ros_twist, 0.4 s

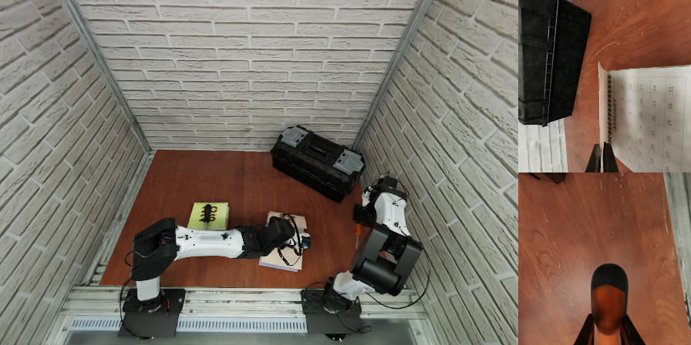R 254 -447 108, 16 -5 -99, -31 -95 -1, 24. L 229 -156 130, 66 -48 -58, -62 10 -78, 2. Camera -130 -50 876, 63 0 -77, 0 -100 1

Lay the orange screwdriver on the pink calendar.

right_twist: {linear: {x: 0.000, y: 0.000, z: 0.000}, angular: {x: 0.00, y: 0.00, z: 0.00}}
right_gripper: {position: 0.000}
left_twist: {linear: {x: 0.000, y: 0.000, z: -0.001}, angular: {x: 0.00, y: 0.00, z: 0.00}}
left_gripper: {position: 0.000}
